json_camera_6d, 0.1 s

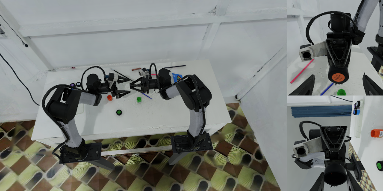R -61 -54 928, -100 9 -2, 3 49 87, 34. L -90 -54 927, 100 -7 2, 7 87 -49, 75. Camera 959, -2 -48 -88
{"right": {"position": [-0.061, -0.054, 0.928], "rotation": [-0.087, -0.864, 0.495, 0.029, 0.495, 0.868], "gripper": 0.034}, "left": {"position": [-0.090, -0.054, 0.927], "rotation": [-0.016, -0.495, -0.869, 0.073, 0.866, -0.494], "gripper": 0.075}}

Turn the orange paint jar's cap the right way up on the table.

{"right": {"position": [-0.061, -0.054, 0.928], "rotation": [-0.087, -0.863, 0.497, 0.029, 0.497, 0.867], "gripper": 0.024}, "left": {"position": [-0.082, -0.054, 0.931], "rotation": [-0.015, -0.500, -0.866, 0.086, 0.862, -0.499], "gripper": 0.076}}
